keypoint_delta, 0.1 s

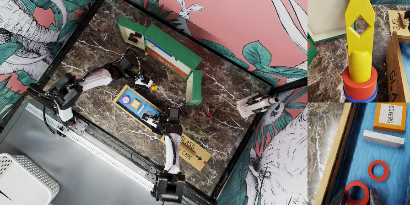R -12 1156 42, -56 80 21, 38 3 92, 29. L -20 1129 217, 81 43 -41, -45 0 -89, 15. Camera 1229, 0 99 12, 100 0 0

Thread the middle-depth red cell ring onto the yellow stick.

R514442507491489521493488510 L500500500507500513493500487
